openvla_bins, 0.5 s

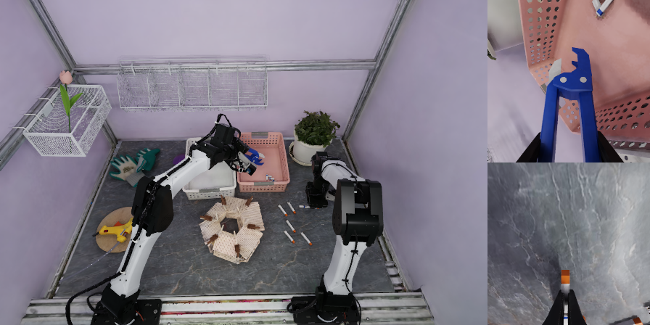R 269 171 965, 0 66 75, -7 75 -66, 6. L 2 -44 1007, 51 -5 86, -58 71 39, 48. Camera 874, 0 -64 -77

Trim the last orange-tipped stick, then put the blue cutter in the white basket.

128 133 136 128 128 129 0 128 128 128 128 128 128 128
